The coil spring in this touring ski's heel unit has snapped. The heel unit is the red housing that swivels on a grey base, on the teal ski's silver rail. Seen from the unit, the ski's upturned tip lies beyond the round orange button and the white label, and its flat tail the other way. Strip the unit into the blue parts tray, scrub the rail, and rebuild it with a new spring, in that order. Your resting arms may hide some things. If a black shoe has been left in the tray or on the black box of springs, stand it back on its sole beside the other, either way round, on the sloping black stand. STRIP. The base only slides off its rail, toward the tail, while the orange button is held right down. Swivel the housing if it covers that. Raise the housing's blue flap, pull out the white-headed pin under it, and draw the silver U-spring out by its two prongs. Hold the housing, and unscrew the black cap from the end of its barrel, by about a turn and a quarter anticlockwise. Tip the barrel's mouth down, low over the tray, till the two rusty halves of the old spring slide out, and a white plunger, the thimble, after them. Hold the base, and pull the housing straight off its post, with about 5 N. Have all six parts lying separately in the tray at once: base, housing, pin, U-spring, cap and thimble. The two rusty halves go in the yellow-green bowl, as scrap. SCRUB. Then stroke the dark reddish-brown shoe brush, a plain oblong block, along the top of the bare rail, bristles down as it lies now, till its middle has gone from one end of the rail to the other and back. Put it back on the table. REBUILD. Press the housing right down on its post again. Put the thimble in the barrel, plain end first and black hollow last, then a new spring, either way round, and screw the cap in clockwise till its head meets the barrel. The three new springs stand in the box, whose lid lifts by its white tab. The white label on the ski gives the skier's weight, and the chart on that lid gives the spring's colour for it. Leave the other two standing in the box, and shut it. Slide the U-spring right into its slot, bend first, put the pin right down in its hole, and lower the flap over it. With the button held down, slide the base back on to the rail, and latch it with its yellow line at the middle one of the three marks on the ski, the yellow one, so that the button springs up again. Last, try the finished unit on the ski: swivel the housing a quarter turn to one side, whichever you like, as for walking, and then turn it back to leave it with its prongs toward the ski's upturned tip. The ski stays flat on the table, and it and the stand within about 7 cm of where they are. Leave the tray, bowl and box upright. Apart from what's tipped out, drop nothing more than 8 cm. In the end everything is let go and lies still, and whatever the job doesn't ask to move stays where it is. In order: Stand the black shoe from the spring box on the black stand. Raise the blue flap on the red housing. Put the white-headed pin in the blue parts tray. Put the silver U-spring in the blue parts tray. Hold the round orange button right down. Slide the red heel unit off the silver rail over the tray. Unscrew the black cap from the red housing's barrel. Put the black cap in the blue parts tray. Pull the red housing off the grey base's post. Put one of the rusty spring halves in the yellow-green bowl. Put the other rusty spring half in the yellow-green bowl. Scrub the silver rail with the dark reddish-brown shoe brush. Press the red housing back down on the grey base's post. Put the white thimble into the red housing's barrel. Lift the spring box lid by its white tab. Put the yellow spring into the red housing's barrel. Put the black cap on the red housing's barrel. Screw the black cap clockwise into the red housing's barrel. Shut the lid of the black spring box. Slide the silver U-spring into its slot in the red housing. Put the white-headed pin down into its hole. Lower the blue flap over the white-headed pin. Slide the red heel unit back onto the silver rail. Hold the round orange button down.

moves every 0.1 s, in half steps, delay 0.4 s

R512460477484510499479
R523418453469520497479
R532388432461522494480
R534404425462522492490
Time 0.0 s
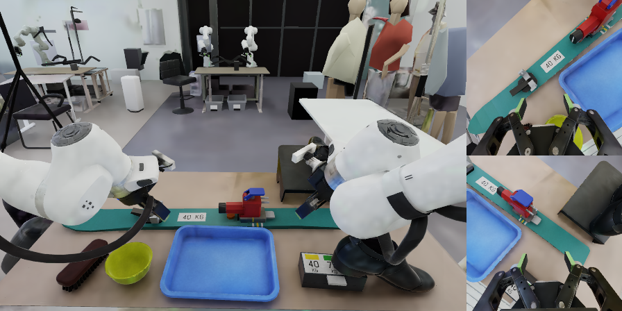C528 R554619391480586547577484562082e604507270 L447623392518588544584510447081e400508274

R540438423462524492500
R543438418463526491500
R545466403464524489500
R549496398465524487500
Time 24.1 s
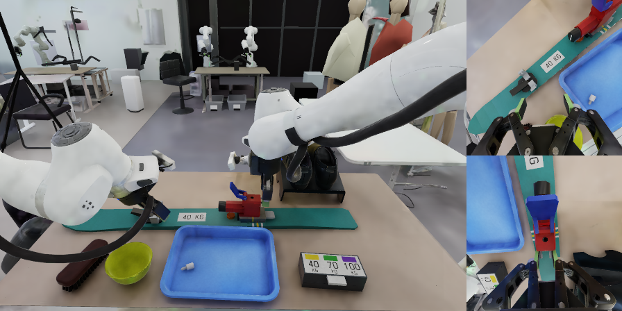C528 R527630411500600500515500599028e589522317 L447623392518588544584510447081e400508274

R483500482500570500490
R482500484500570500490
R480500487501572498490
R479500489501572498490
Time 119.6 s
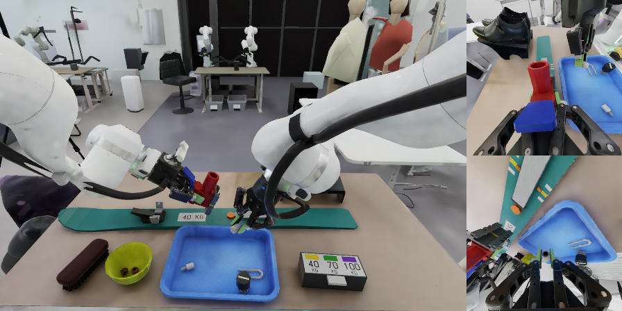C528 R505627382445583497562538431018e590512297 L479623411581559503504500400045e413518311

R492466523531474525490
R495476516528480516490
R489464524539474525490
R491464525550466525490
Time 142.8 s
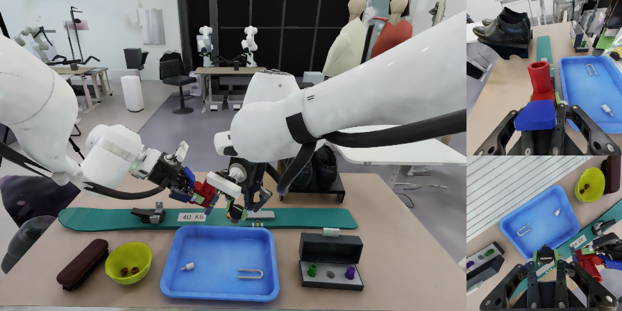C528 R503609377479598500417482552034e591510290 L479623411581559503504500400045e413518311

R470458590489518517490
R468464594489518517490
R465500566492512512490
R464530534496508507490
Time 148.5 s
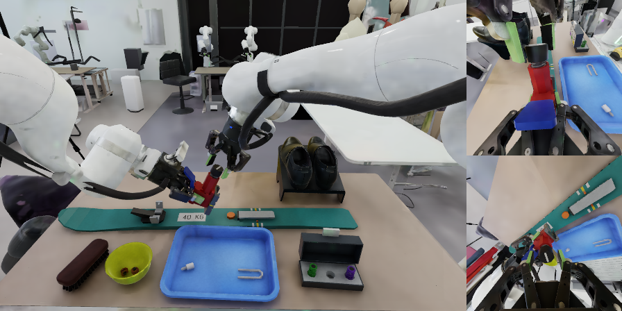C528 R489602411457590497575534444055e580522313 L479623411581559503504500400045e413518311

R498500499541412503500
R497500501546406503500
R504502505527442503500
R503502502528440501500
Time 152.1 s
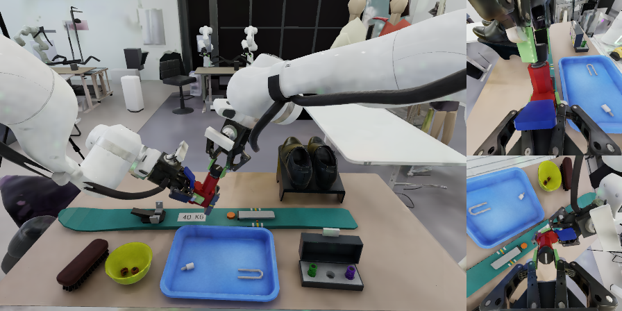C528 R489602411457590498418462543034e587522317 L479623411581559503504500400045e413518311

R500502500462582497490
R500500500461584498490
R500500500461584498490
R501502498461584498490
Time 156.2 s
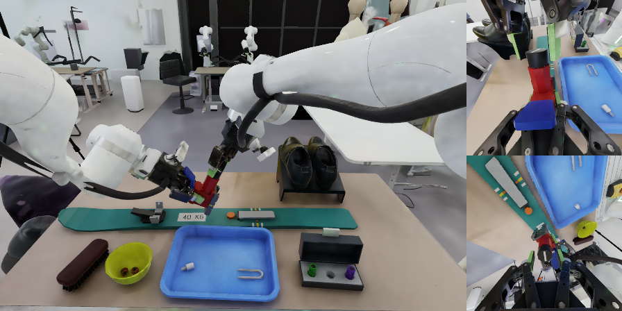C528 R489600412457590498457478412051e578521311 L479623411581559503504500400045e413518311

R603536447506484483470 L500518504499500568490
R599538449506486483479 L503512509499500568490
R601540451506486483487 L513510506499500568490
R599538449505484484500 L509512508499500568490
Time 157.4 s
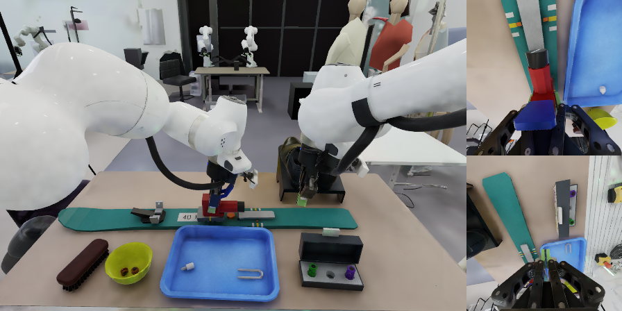C528 R550611384491600499484497401000e603507282 L485634411481598500501500400045e438529315

R492498505
hold
hold
hold
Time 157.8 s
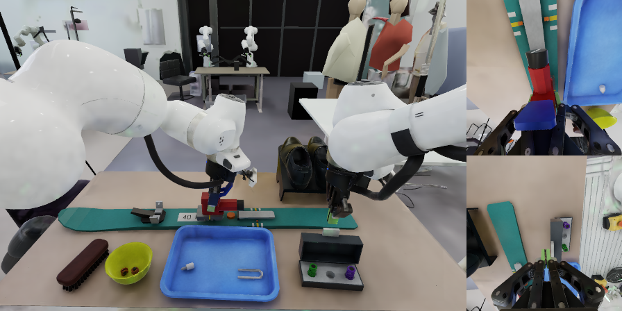C528 R566617376500600500492501400000e609507273 L484633411481598500501501400045e437528314

R497522491 L500508500
R496542481 L502514501500498500490
R494534461 L502518501
R496508447 L502514501
R495498437 L503506499
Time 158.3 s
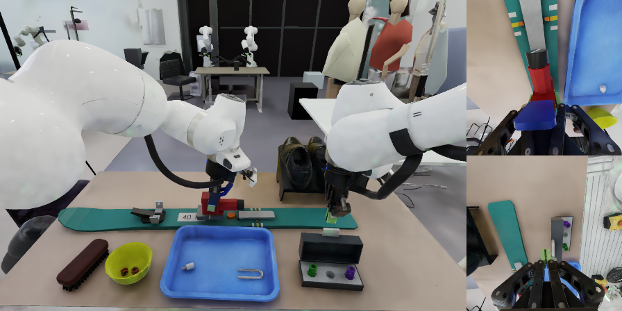C528 R565617376500600500492500400000e609507273 L484633411481598501501501400045e437528314

R498512437
R497534448 L501502498498498499517
R497538460 L501504498498498499517
R498542473 L500502500500498500517
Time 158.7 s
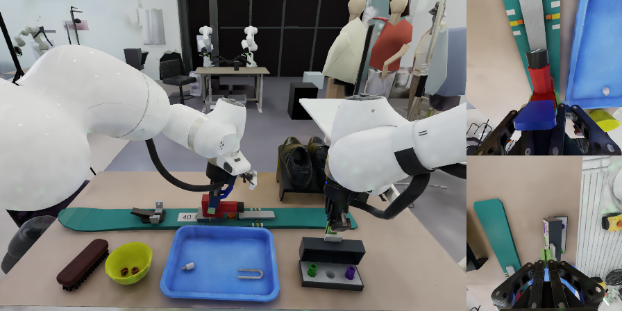C528 R564622368500600500492500400000e610507270 L484635412481598501501501400045e438529315

R498542484 L501502498500500500512
R497534493 L499504497
R497526498
R498516499
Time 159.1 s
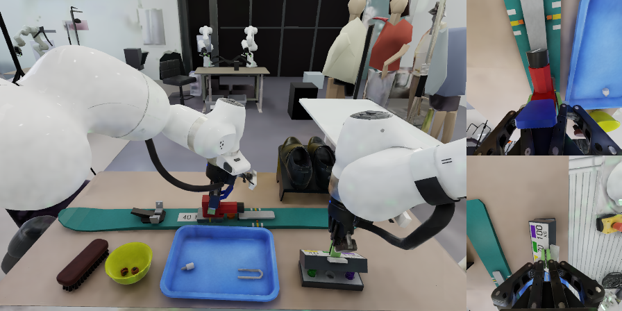C528 R563628358500600500492500400001e612508265 L484636412482598500502501400054e438529315

R501516498
R500512500
R500508500
R501508498
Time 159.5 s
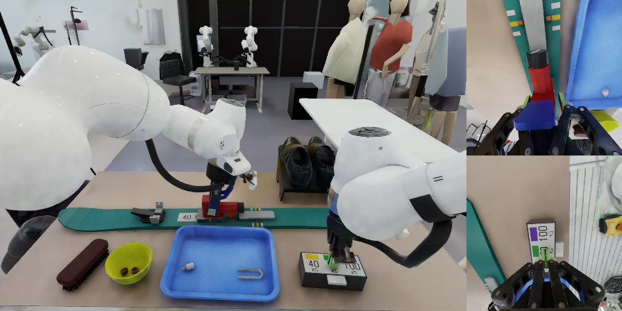C528 R563634357500600500492500400000e611507267 L485636412482598500502501400062e438529315

R501508498
R501508498
R501508498
R501508498
R501508498
R501508498
R501508498
R501508498
R501508498
R501508498
R501508498 L500452500
R501508498 L500402500
R501508498 L504374483498500499480
R501508498 L508390472497500498480
R500478500499500502540 L528462437499502494482
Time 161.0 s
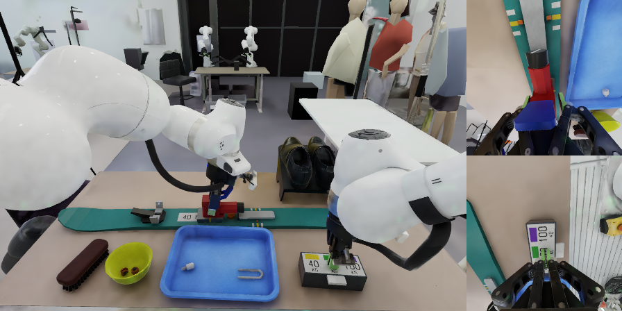C528 R563635357500600501492501400001e611507267 L485635412482598501502501400062e437529315

R497450501500500504540 L542506408500502493491
R495408504500498512540 L547542390499504490500
R492390505499496516540 L540546400501502491500
R484392514498496518535 L537550409499502490500
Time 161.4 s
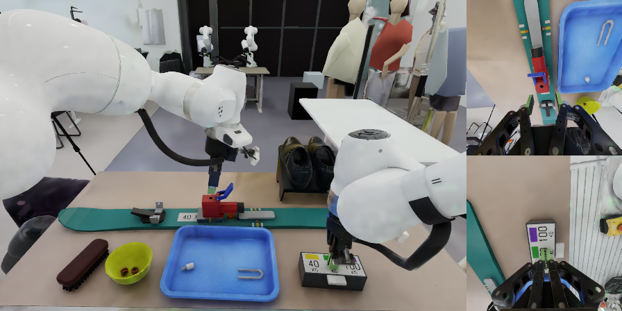C528 R563635357500600500492500400002e611507266 L486614408484599500502500400046e432523309

R473398523496496517527 L542554406499502490500
R457412537498496518518 L541558407499502490500
R451416547498496518510 L539558409500502488500
R438438560499496516500 L539560409500502488500
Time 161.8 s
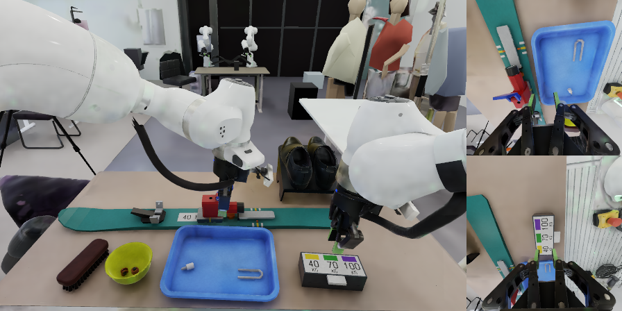C528 R561617358491600501493500400032e617509259 L495621388489599500499500400042e428518301

R431452570499496516500 L538560411499502490500
R424478577499496516500 L524536449
R423492579498498518500 L509508487
R421512578498498518500 L497492508
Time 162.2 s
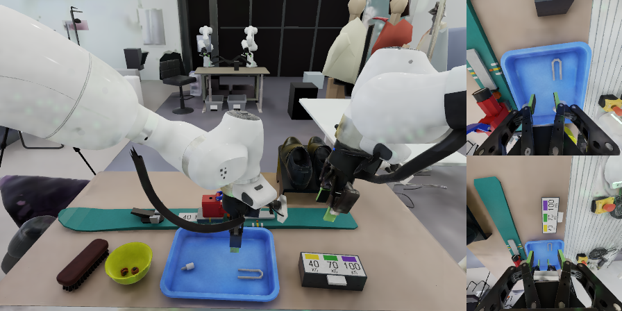C528 R552598367479598500496499400055e617509261 L504633368497600500496500400042e427515297

R424522577501496517500 L497496501
R428538575501496517500
R430548572501498517500
R435560568503498518500
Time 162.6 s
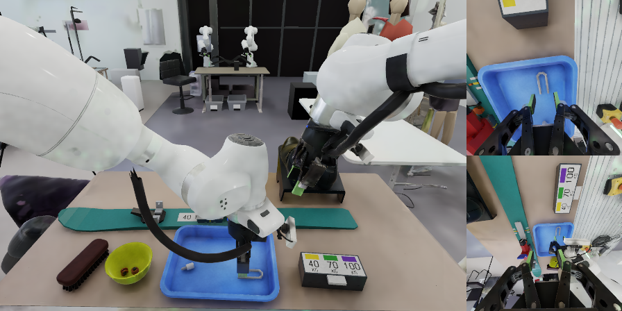C528 R537594382467594499498498400055e608507276 L508639360500600500496500400042e427515295

R437566564503496518500
R444574557503496518500
R448580555501498517500
R455588547503498518500
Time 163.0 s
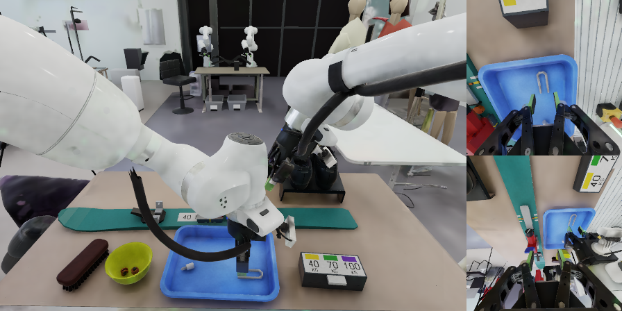C528 R522603397456590498500498400055e596510292 L508639360500600500496500400042e427515295

R457590544503496518500
R478552526501498513500
R492510512
R501480498
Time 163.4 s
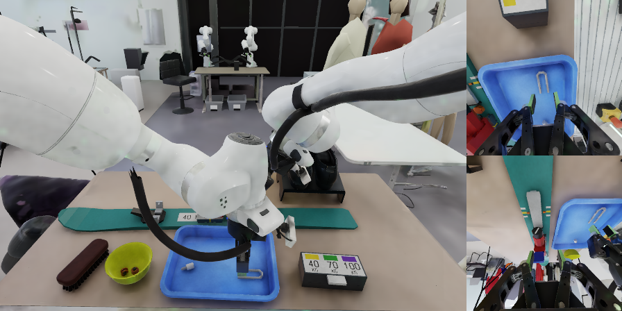C528 R510619408445584498502499400055e585517306 L508639360500600500496500400042e427515295

R502492494
R504508498
hold
hold
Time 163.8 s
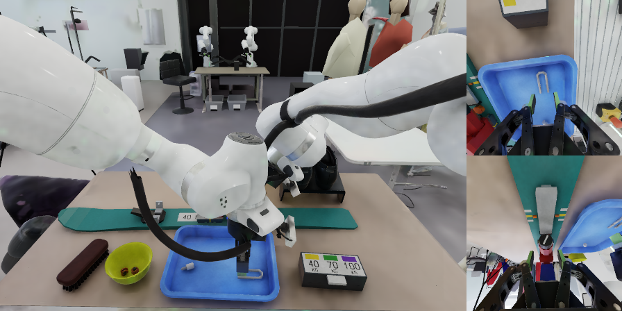C528 R506628413439580498503500400055e580523315 L508639360500600500496500400042e427515295

hold
hold
hold
R484520499 L502528501500502500500
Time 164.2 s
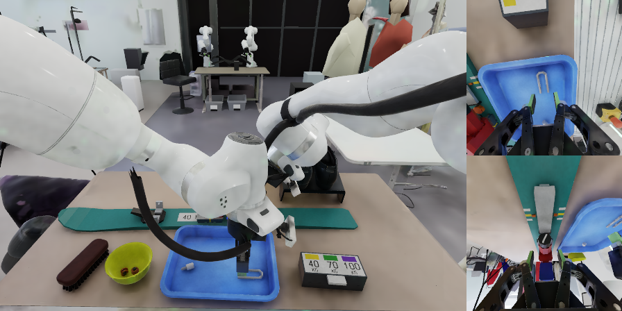C528 R506628412440580498503500400055e580522314 L508639360500600500496500400042e427515295

R468542498 L502556504500504500500
R463550502 L503554507
R470538507 L504524505
R487510506 L502498501
R495502504 L498506499500502500500
R499502502500502500460 L499510502
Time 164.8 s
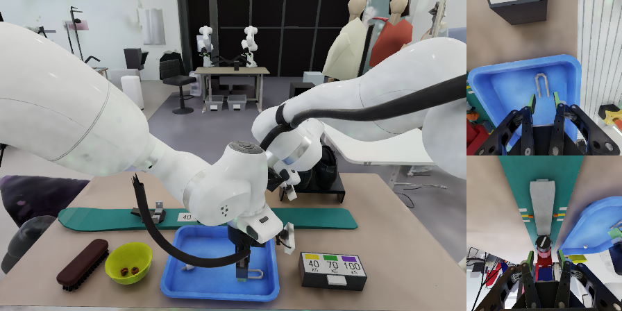C528 R503633411440580497504499400055e579524316 L508646360499600499494499400042e430517296

R499502502500502500460 L501506503
R497502501500500500460 L502504501501502498460
R497502501500500500460 L502504501501502498460
R497502501500500500464 L502504501500500500460
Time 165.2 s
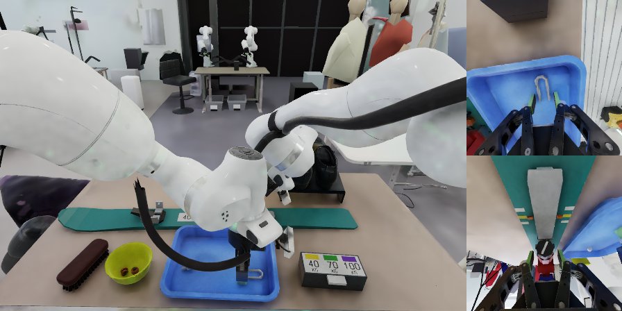C528 R500636412440580498503500400054e576526318 L508647360500600499494499400042e431517297

R497502501500500500464 L498506499500500500469
R497502501500500500464 L499506497500500500473
L499506497500500500473
L499506497500500500473
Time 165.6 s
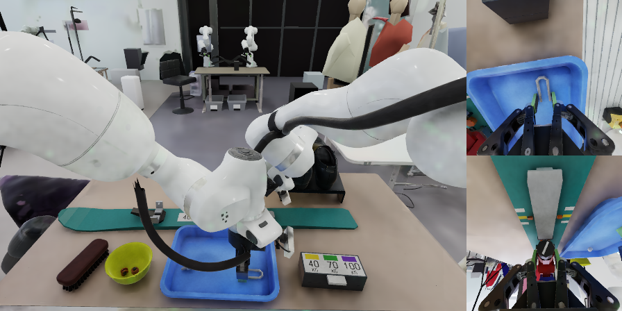C528 R500637412440580498503500400037e576526318 L508647361500600500493500400029e431518298

L499506497
L499506497
L499506497
L499506497
L499506497
L499506497
L499506497
L499506497
L498478499
L496450500
L481416514
L464404529502498501490
L443424551501496503490
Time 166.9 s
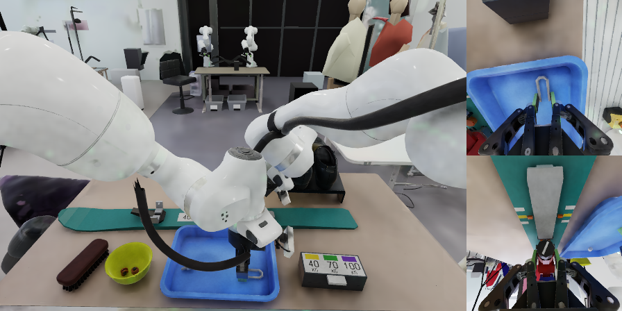C528 R500637412440580498503500400037e576526318 L508647360500600500493500400027e430517297

L435440560
L428458568502498501490
L425462568502498501490
L423472567500498500490
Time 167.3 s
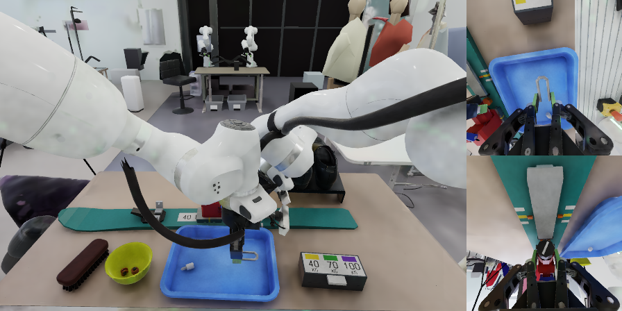C528 R500637412440580498503500400037e576526318 L503632364500600500495500400027e423514294

L425478573500498500490
L425484576500496500490
L426488574
L429496578
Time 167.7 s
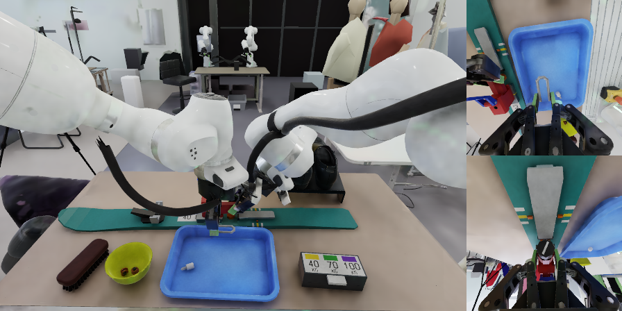C528 R500637412440580498503500400037e576526318 L488623378499600500497500400027e416512294

L430502579501498498490
L436518580500496500490
L444530583
L490536560
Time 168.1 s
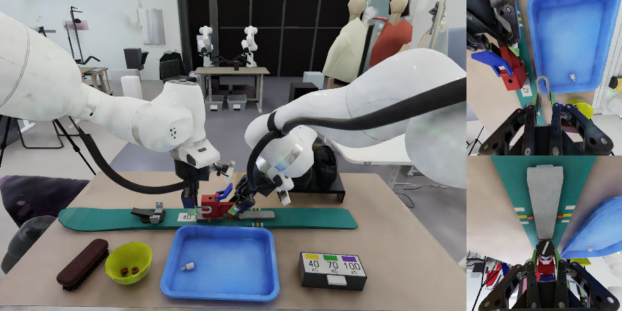C528 R500637412440580498503500400037e576526318 L472621393499600500499500400027e415513297

L529532536503498499490
L535514508
L508502505
L492494505
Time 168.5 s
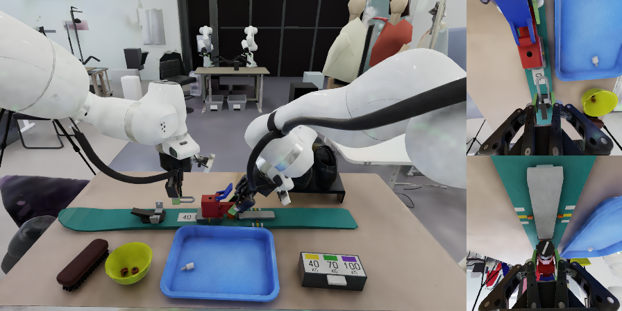C528 R500637412440580498503500400037e576526318 L459625408499600499501499400027e418516305

L499496502
hold
hold
hold
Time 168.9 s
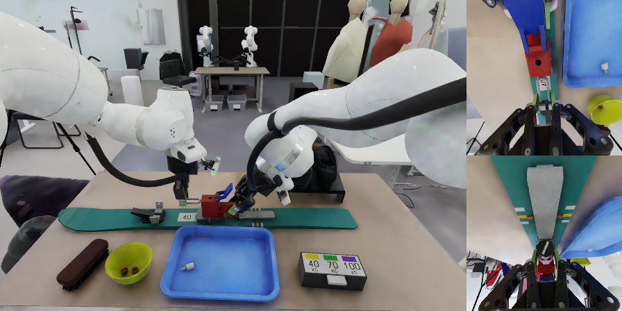C528 R500637412440580498503500400037e576526318 L463629411499600500502500400027e421518308

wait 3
L506498502
L512498500499502497490
L516498501
L513502501
L513500501
L509498501
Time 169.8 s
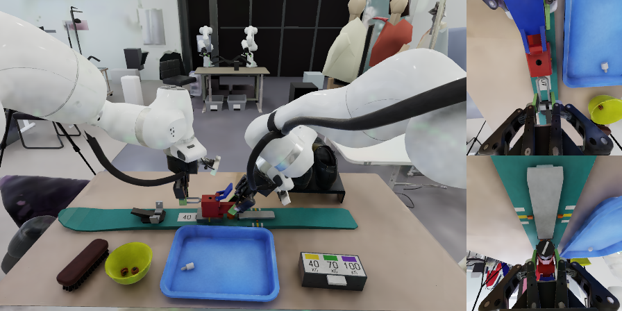C528 R500637412440580498503500400037e576527318 L464628411499600500502500400027e421518308

hold
hold
hold
L513498501
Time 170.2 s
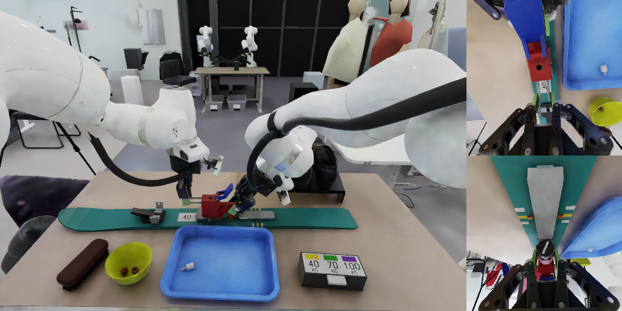C528 R500637412440580498503500400037e576527318 L466628411500600500501500400027e422519309

L528498501501500503490
L538498500
L536498499
L523500501
L522500500
L516500501
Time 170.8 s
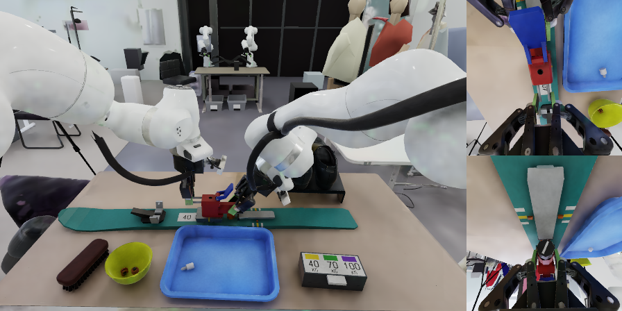C528 R500637412440580498503500400037e576527318 L469628411500600500501500400027e423519309

L510500499
L506500499
L506500499
L506500499
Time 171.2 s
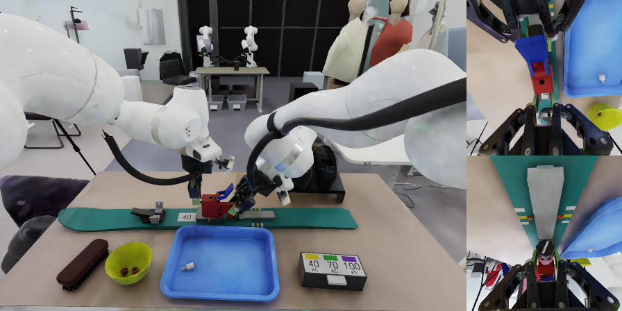C528 R500637412440580498503500400037e576527318 L474628411499600500501500400027e425520310

L506500499
L506500499
L506500499
L504500500
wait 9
L503500499500500500514
L502500501500500500511
L493474493499496502508
L479448489497494505500
L477462443494486513500
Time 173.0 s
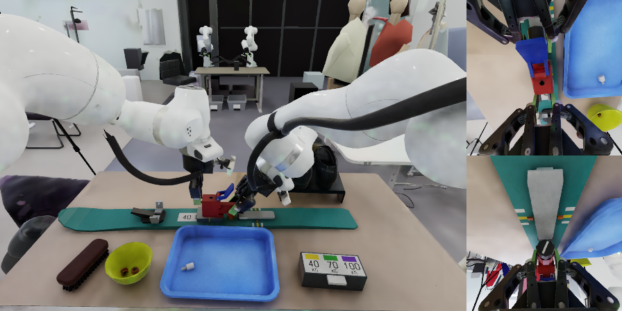C528 R500637412440580498503500400037e576527318 L474628411499600500501500400027e425520310

R507498504 L479500403493478522500
R507498504 L495540385494476525500
R503498502 L499540395495476523500
L494540401495476523500
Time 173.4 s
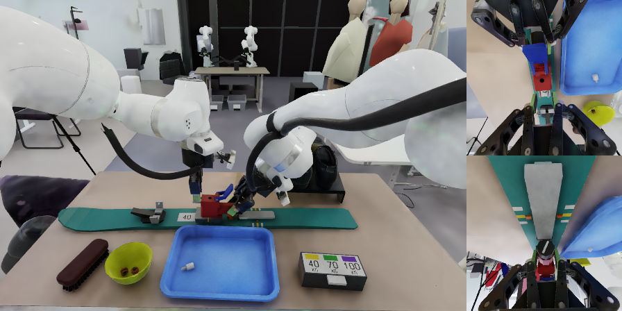C528 R499637411440580498503500400037e576527318 L473622409498600499505499400035e424519308

L495544400497476524500
L497544398498478525500
L495540400498478525500
L492520442500486514500
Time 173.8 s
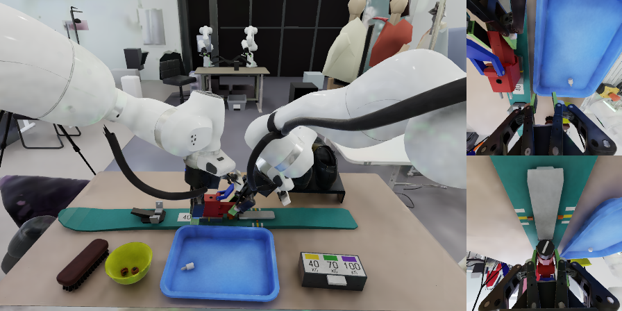C528 R500637412440580498503500400037e576527318 L474628386483598492523496403035e423516301

L490504486
L485496512
L488500504
L491502499
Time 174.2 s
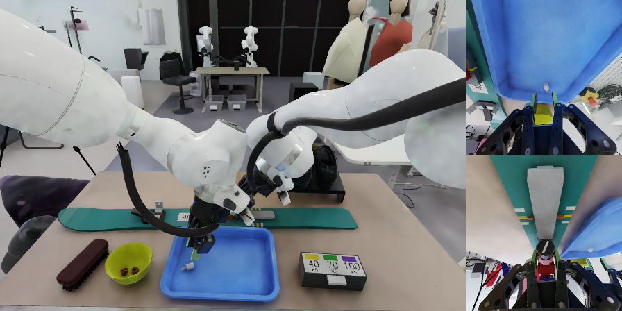C528 R500637412440580498503500400037e576527318 L476636365469594487538499408035e424515298

L490500501
L492500502
L496498502
L497500501
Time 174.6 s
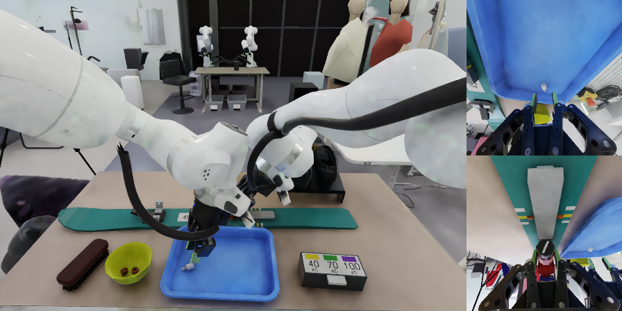C528 R500637412440580498503500400037e576527318 L475636365469594487539500408035e424515297

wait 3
L498526499
L499552497
L503560499
L504544500
L504514500
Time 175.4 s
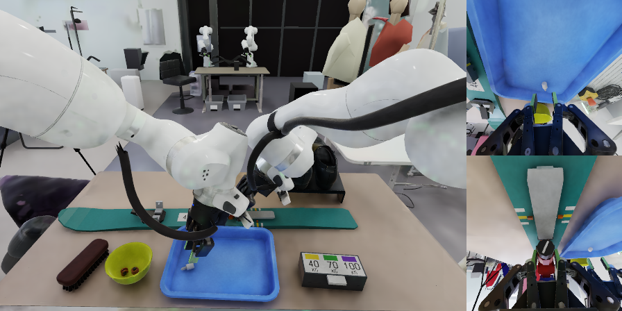C528 R500637412440580498503500400037e576527318 L474637365468594487539500408035e424515298

L503506499
L503504499500498500465
L503504499500498500465
L504504500498498499467
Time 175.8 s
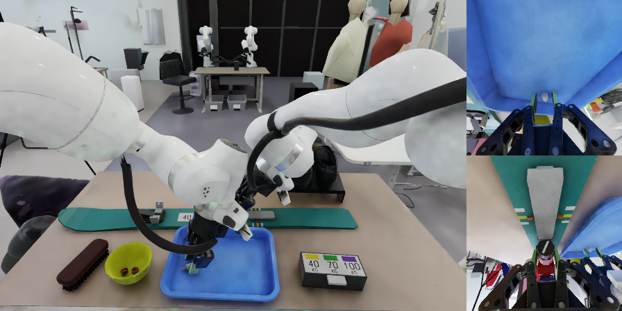C528 R500637412440580498503500400037e576527318 L474646365468594487539500408035e428517300

L504502500499498497476
L503502499500500500485
L501502498500500500487
L501502498500500500487
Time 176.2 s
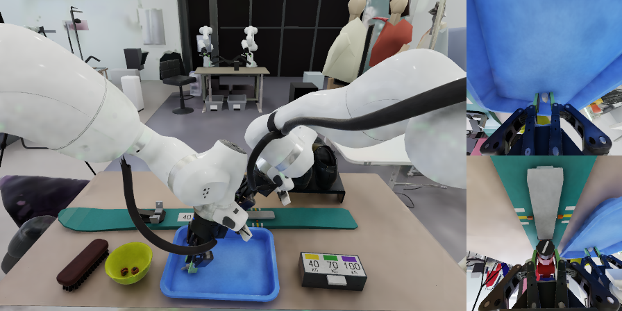C528 R500637412440580498503500400037e576527318 L474646365468594486540500408019e428517300

L500502500500500500487
hold
L500474500499500497490
L501444503500500493490
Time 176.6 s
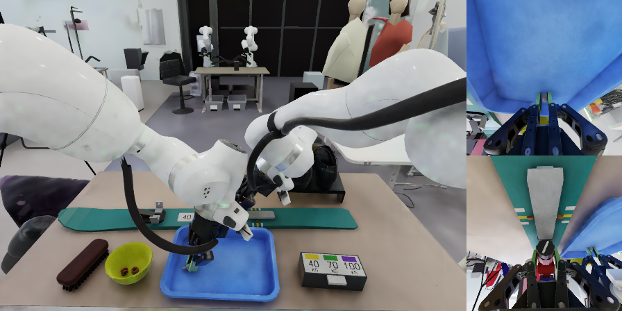C528 R500637412440580498503500400037e576527318 L474646365469594486540500408013e427517300

L505416525500508462490
L509412546501514436490
L504430567503514421490
L512442570506514423490
L527448577511514424490
L522450576510514428490
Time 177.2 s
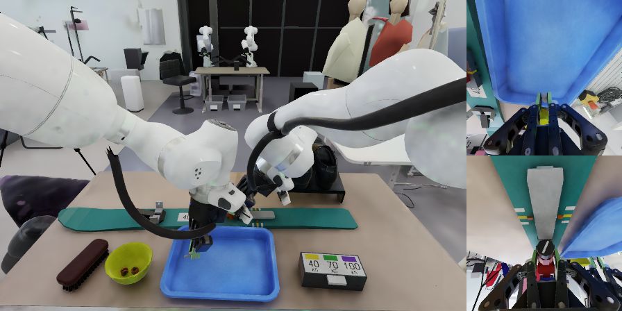C528 R500637412440580498503500400037e576527318 L477635369485598488536494407013e420514296

L512468548508510455490
L517470551510510454490
L519480534508506469490
L513470561512506451490
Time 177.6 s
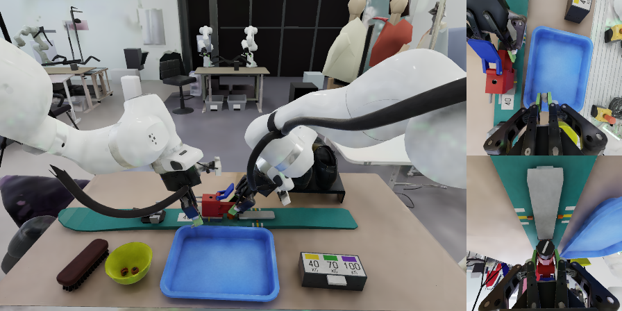C528 R500637412440580498503500400037e576527318 L479622384538592492520484403013e409511293

L520466577518510438490
L525462602525508421490
L514510575520506439490
L517530547516502456490
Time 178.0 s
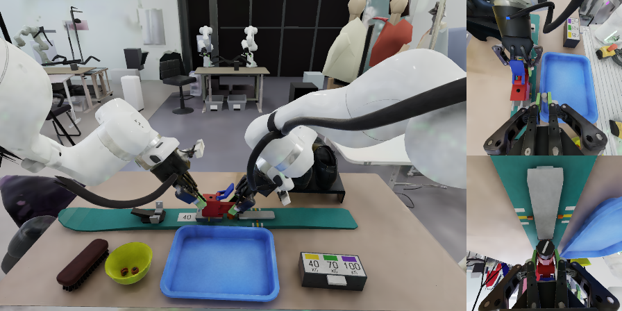C528 R500637412440580498503500400037e576527318 L481617394563577495510486402013e410512298

L514522519510500478490
L506496509505500492490
L503482499
L502490497
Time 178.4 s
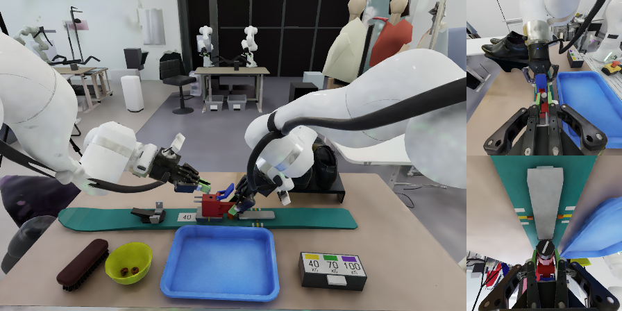C528 R500637412440580498503500400037e576527318 L484616410591542500502497400013e415518311

L502498497
L503496499
hold
hold
